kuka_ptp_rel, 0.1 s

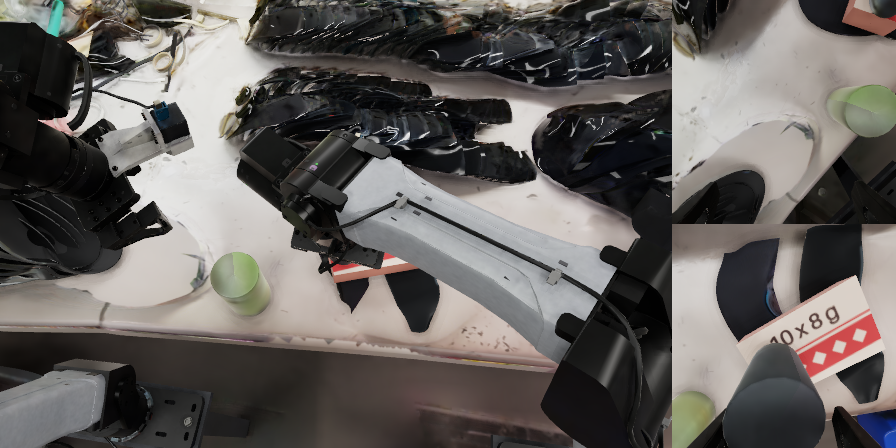R joints 59 116 101 -70 15 65, 250 29 127, 26 -5 -96, -13 -99 2, 68. L joints 2 71 71 -76 12 51, 239 274 210, 25 -19 -95, -76 -64 -7, 92. Camera 6 -11 699, 42 9 -90, 14 -99 -3

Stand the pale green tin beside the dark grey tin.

R: PTP_REL {A1 0.22, A2 0.08, A3 1.55, A4 -1.37, A5 0.04, A6 0.23}
R: GRIP(68.4)
L: GRIP(92.5)
